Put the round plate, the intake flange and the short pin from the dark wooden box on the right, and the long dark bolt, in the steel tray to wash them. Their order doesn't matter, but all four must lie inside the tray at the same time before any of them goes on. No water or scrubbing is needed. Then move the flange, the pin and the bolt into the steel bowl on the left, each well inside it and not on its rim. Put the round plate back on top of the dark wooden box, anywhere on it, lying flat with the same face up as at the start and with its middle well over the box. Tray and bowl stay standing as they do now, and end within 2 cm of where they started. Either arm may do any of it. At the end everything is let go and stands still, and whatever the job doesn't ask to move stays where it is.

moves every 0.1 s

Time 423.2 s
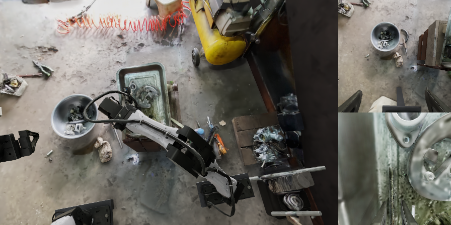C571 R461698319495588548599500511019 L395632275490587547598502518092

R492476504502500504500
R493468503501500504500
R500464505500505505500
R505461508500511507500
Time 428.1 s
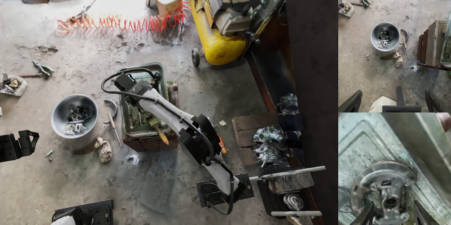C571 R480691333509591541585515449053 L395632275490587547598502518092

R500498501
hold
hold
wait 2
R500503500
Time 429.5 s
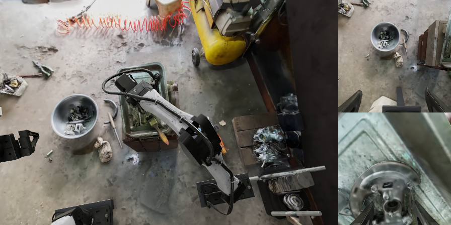C571 R479693333507590542585517449053 L395632275490587547598502518092

R502506498
R501505498
R501505499
R500504499
R500504499
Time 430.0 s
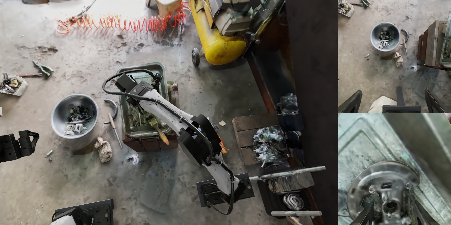C571 R480693333508590542585516449053 L395632275490587547598502518092

R500504499500499499460
R500504499500499499460
R500503499500499499460
R500503499500500499460
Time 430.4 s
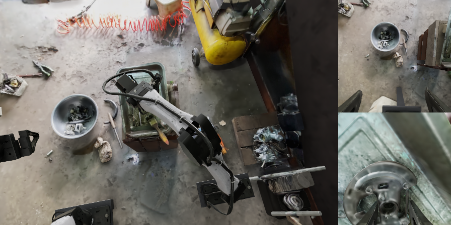C571 R480694333508590542585516450042 L395632275490587547598502518092

R500503499500500500460
R500503500
R500503499
R500503499
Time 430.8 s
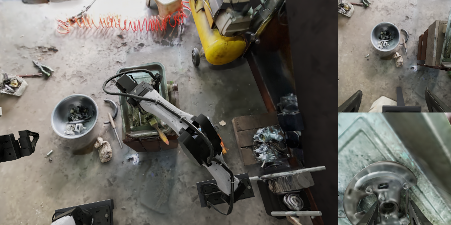C571 R480694333508590542585516450042 L395632275490587547598502518092

R500503499
R500503499
R500503499
R500503499
R500503499
R500503499499500499514
R500503499499500499509
R500502500499500499507
R500503500
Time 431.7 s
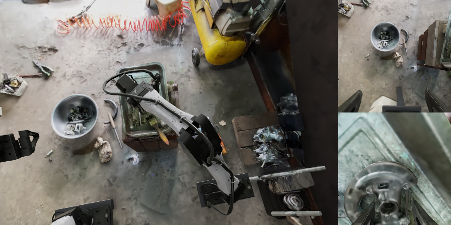C571 R480694333508590542585516450051 L395632275490587547598502518092

R500503500
R499502500
R499502500
R498502502
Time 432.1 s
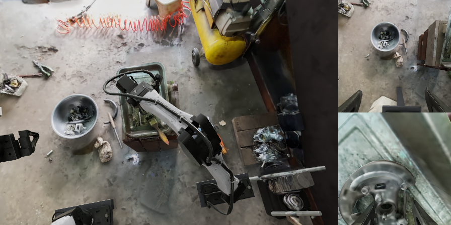C571 R480695333509591541585515449051 L395632275490587547598502518092

R498502503
R498501502
R498501502
R498501502
R498501502
R498501502
R498501502
R498501502
R499501501
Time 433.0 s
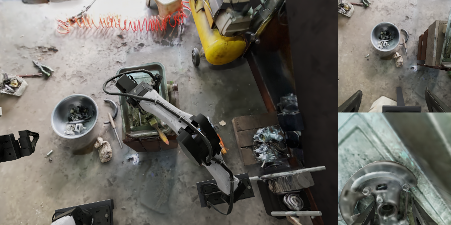C571 R480695333509591542585515450051 L395632275490587547598502518092

hold
hold
hold
R500501500500500500460
R500501500500500500460
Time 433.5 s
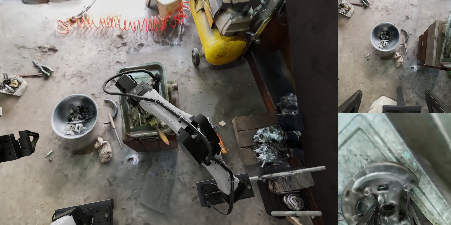C571 R480695333508590542585516450042 L395632275490587547598502518092

R501501499500500500460
R501502499500500500460
R502502499500500500460
R502502499
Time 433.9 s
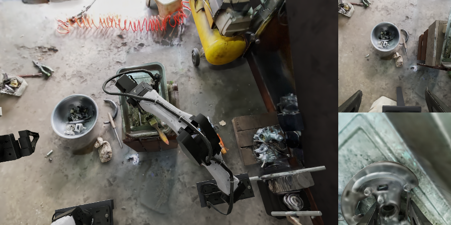C571 R479695334508590542585516450042 L395632275490587547598502518092

R502502498
R502502498
R502502498
R502502498
R502502498
R502502498
R502502498
R499496501501500501490
R496490503502500502490
R497481502
R499471502
R507454501502501503490
